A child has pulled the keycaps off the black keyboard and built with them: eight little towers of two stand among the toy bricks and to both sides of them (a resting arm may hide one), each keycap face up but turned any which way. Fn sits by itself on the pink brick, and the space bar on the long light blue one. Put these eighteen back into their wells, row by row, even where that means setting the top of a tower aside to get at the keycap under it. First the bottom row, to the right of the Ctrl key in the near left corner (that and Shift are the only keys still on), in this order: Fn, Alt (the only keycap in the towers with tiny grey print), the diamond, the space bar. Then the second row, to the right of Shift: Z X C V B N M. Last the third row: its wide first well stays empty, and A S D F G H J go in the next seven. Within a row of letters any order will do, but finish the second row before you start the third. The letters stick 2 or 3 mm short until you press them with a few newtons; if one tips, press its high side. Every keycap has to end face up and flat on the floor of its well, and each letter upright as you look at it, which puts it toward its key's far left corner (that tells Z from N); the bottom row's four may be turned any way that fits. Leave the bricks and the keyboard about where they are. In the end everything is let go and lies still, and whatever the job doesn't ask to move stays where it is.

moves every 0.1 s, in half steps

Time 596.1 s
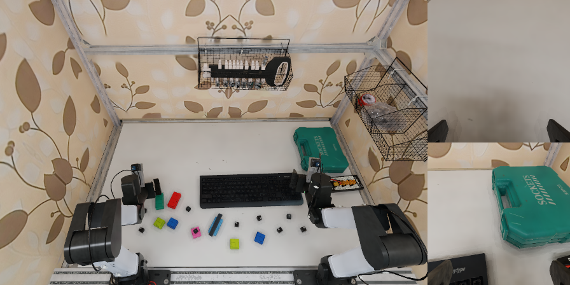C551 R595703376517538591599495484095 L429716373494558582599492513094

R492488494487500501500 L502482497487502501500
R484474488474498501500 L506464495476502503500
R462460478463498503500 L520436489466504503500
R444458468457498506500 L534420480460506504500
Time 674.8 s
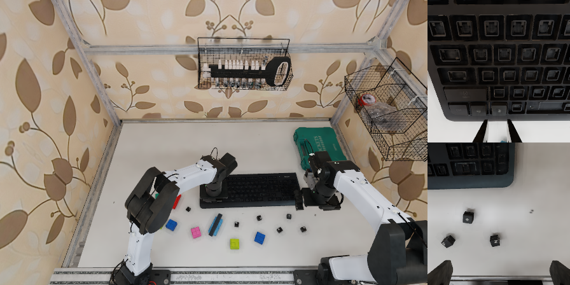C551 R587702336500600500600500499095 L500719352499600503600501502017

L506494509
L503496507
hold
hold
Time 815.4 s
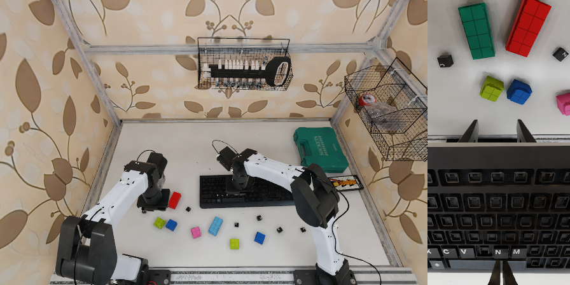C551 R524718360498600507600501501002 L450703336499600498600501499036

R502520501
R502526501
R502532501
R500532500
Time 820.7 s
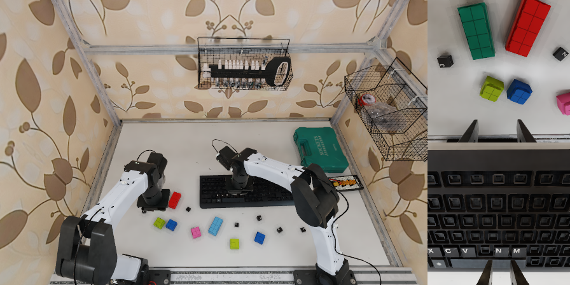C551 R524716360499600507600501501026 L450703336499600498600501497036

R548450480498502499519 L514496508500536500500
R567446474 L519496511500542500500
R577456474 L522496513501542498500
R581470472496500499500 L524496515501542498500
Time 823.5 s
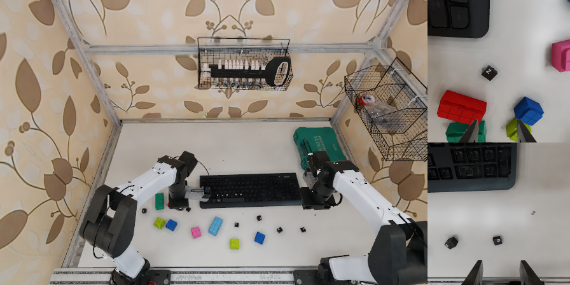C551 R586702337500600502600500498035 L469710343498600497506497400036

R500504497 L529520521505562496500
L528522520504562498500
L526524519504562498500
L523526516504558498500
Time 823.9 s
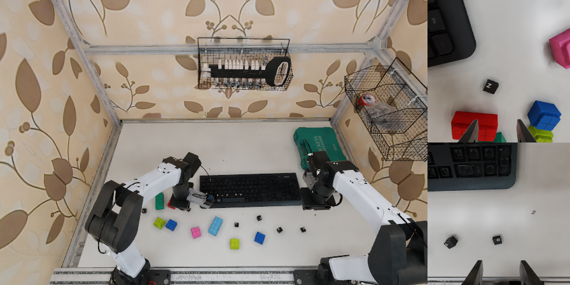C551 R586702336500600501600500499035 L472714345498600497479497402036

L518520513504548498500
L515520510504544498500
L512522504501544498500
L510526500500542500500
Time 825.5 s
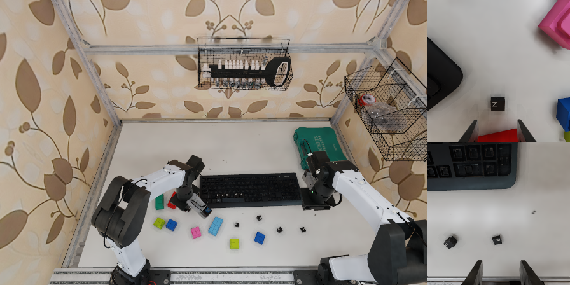C551 R586702336500600501600500499035 L474719347499600499441498419036

hold
L501508498
L501514498
L502520497
L503520495
L504520498
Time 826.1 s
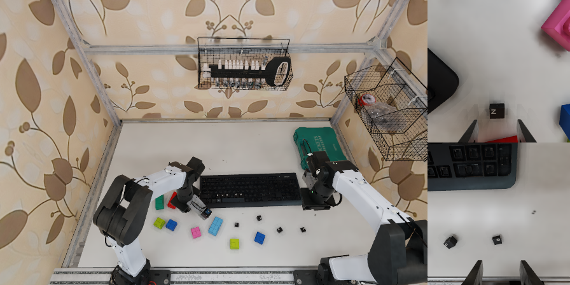C551 R586702336500600501600500499035 L474722346498600499441498419036

L503518500
L502518501
L500512500
L500506500
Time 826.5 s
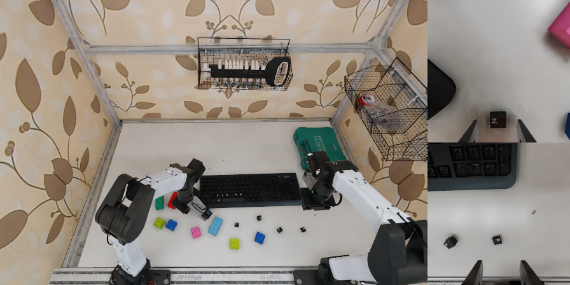C551 R586702336500600501600500499035 L474724346498600499441498420036

L501504498
hold
hold
hold
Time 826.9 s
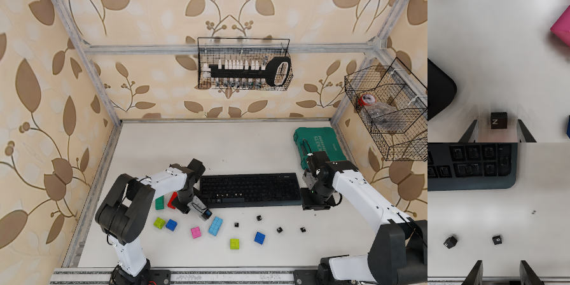C551 R586702336500600501600500499035 L474724346499600499441498420036

hold
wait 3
L500500500500500500464
L500500500500500500464
L500500500500500500485
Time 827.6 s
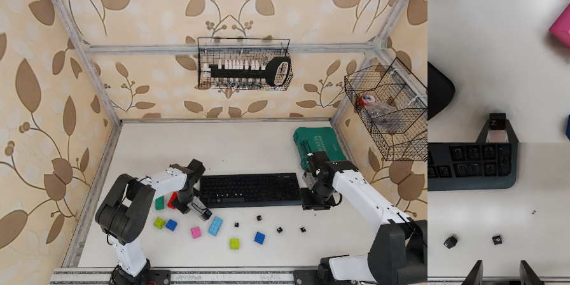C551 R586702336500600501600500499035 L474724346499600499441498420014

L500500500500500500487
L500500500500500500487
L500498500501500498487
L500474500
L500448500
L500448500
L502452504
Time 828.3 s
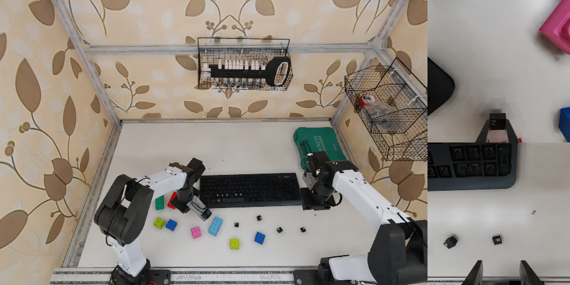C551 R586702336500600501600500499035 L474722346498600498441497420014

L504464505
L502474504
L504474505
L504474508
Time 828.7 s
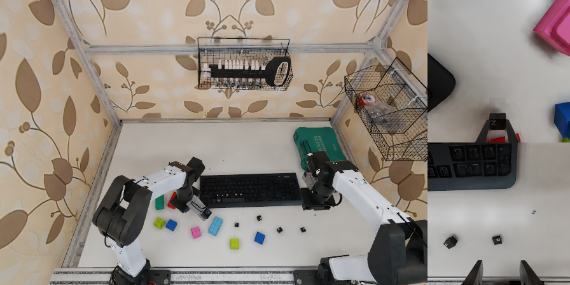C551 R586702336500600501600500499035 L474720345498600497441497420014

L504478508
L504484505
L502494501
hold
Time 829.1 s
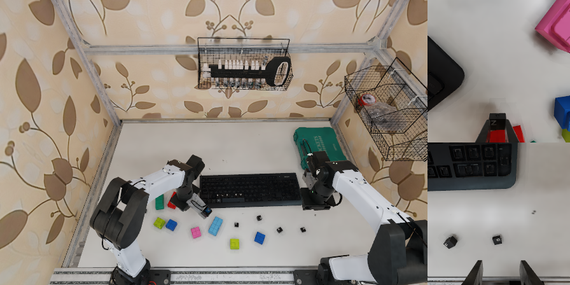C551 R586702336500600501600500499035 L474718346499600499441499420014

hold
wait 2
L500496503502486501490
L502490504503472502490
L507482505505458503490
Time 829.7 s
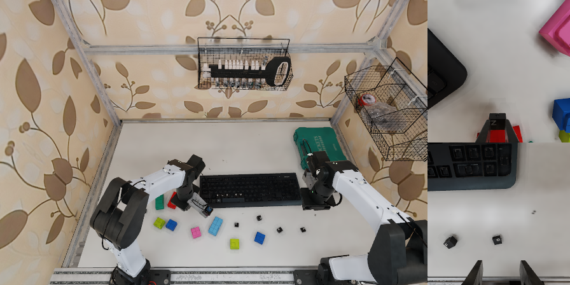C551 R586702336500600501600500499035 L475717346499600499446499416014

L508478506505450503490
L510478510507444505490
L510480514508440506490
L510484514509440509490
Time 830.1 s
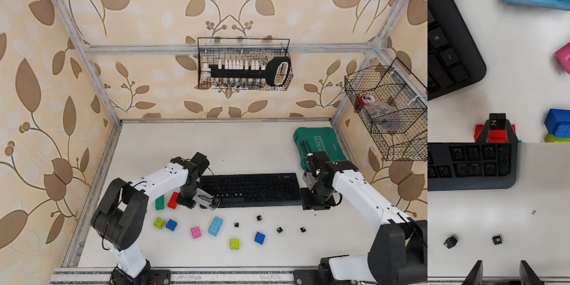C551 R586702336500600501600500499035 L478714347500600501465501406014

L511490515509438509490
L511496515507438507490
L510502517507436507490
L510510517506436509490
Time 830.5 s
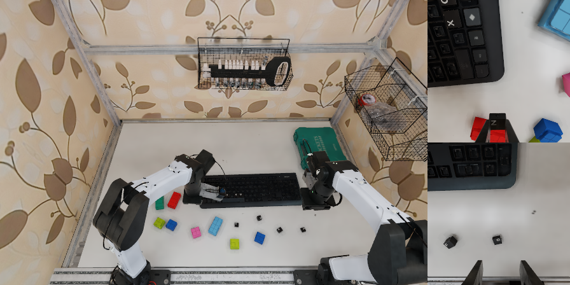C551 R586702336500600501600500499035 L482710349499600506497506400014

L510514517506436509490
L512514518506438509490
L512514521507436507490
L514514522510436507490
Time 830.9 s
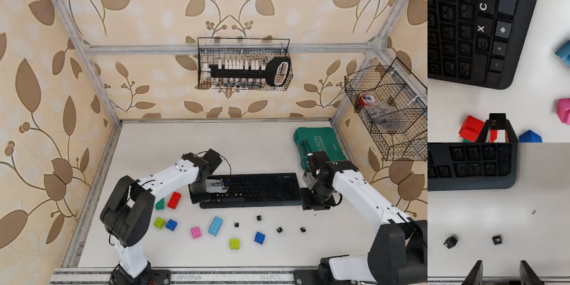C551 R586702336500600501600500499035 L486709350496600507521508403014

L514514522510436507490
L514516522510438507490
L513518524511438505490
L513520524511438505490
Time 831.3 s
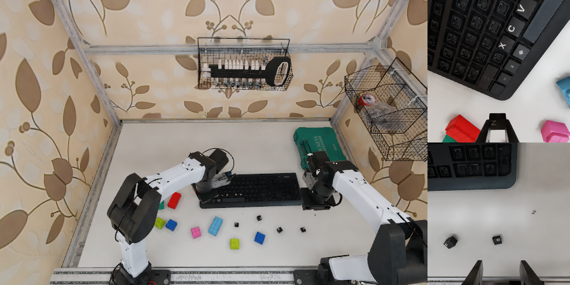C551 R586702336500600501600500499035 L491710352495599509551511415014

L513520524513438506490
L514520525514438505490
L514522525514438505490
L511524525514436505490
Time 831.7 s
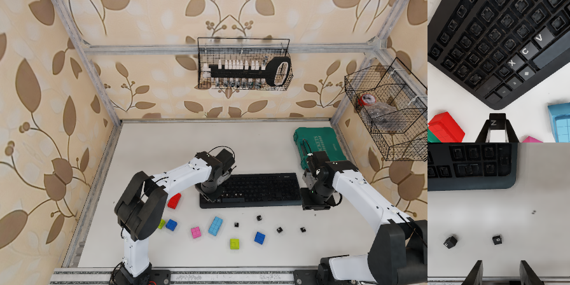C551 R586702336500600501600500499035 L494710353493599511571513430014

L512526528515436503490
L511528525517438504490
L511530525517438504490
L510532527518440503490
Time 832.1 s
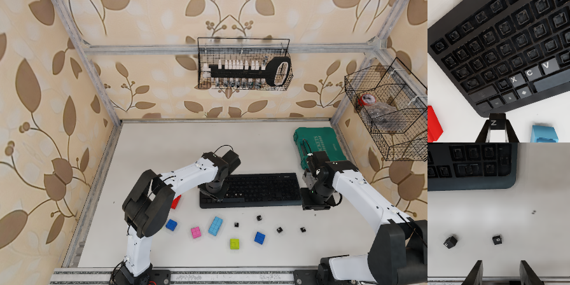C551 R586702336500600501600500499035 L498712355490599513589515457014

L506532526518444503490
L501530526515454503490
L501528526517456504490
L501530526518456503490
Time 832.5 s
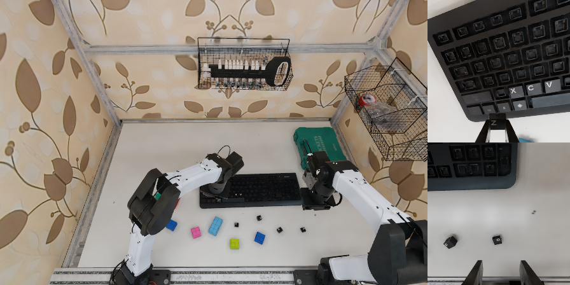C551 R586702336500600501600500499035 L500714356488598514597515479014

L500530524518460503490
L497530522518460503490
L492532521517460504490
L490532517513470506490
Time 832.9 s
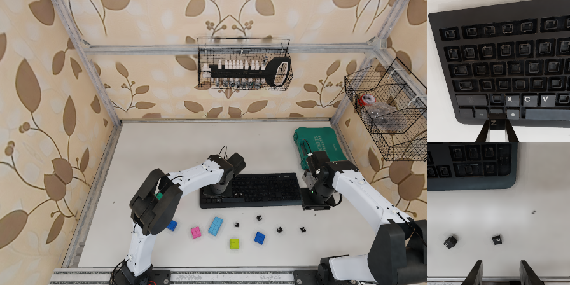C551 R586702336500600501600500499035 L501715357488598517599513496014

L488530516509480509490
L487528515507490510490
L487524515507494510490
L487522515507496510490
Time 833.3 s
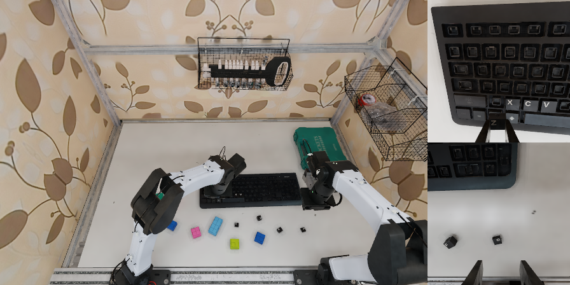C551 R586702336500600501600500499035 L501716357487598517599512504014

L487522515507498510490
L487520511506498509490
L490514507504500508490
L492508501
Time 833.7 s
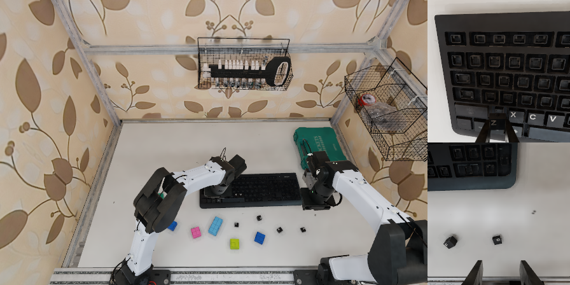C551 R586702336500600501600500499035 L500719359484597520599516505014

L494504498
L497504498
L498502496
hold
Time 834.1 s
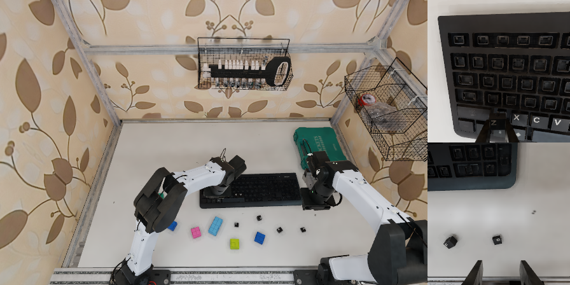C551 R586702336500600501600500499035 L500719359482596521598517505014

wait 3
L503506500498500499505
L503512500
L503512500
L503510500
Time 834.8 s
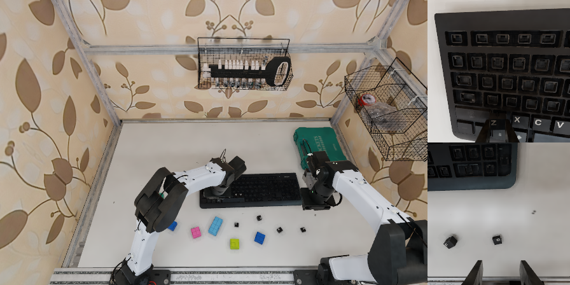C551 R586702336500600501600500499035 L499720359482596520598517505014

L503504500
L504502501
L503502500
hold
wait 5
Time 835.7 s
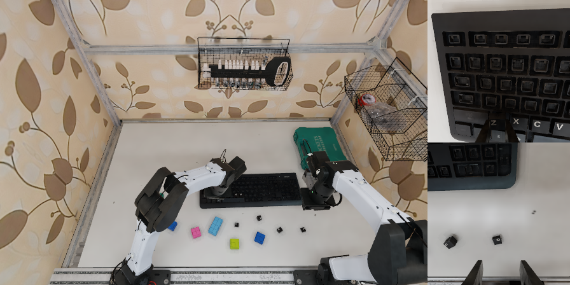C551 R586702336500600501600500499035 L500721359483596520598517505014

L501502498
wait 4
L502502497
L505502496
L506502495
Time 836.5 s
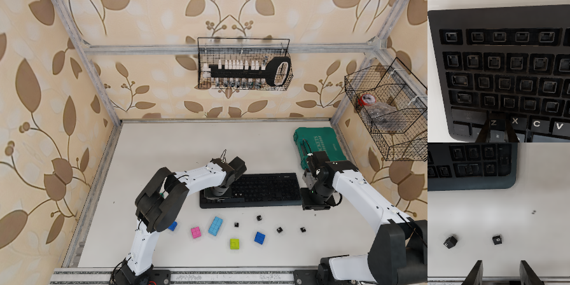C551 R586702336500600501600500499036 L500721358483596520599517505014

L506502495
L503500495
hold
hold
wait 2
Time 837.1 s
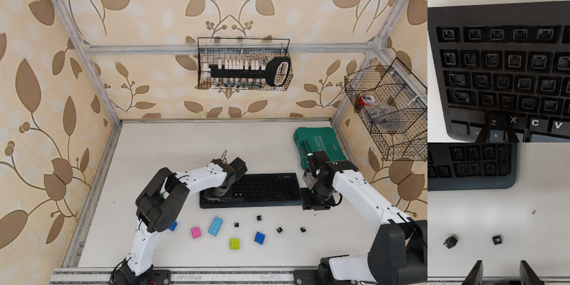C551 R586702336500600501600500499036 L500721358483596520598517505014

hold
hold
hold
hold
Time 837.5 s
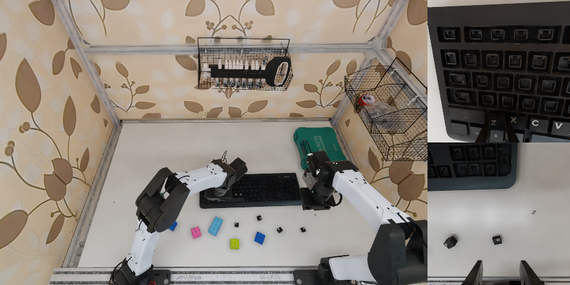C551 R586702336500600501600500499036 L500721358482596520598517505014

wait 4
L501502498
L501504498
L501504498496502495500
L500504500491502491500
L500504500486502485500
